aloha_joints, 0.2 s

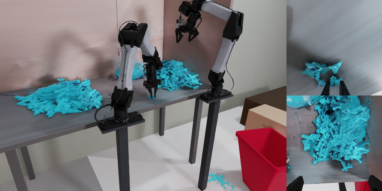R joints 15 77 97 -84 7 14, 272 -258 312, 44 -1 -90, -1 -100 0, 95. L joints -55 110 67 -46 6 -23, 180 22 20, -6 -9 -99, -53 -84 10, 15. Camera -767 620 505, 80 -45 -40, -49 -87 0
[-0.962, 1.915, 1.176, -0.798, 0.097, -0.408, 0.16, 0.270, 1.347, 1.693, -1.472, 0.123, 0.248, 1.00]

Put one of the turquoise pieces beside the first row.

[-0.961, 1.833, 1.174, -0.798, 0.102, -0.416, 0.14, 0.270, 1.347, 1.693, -1.472, 0.123, 0.248, 1.00]
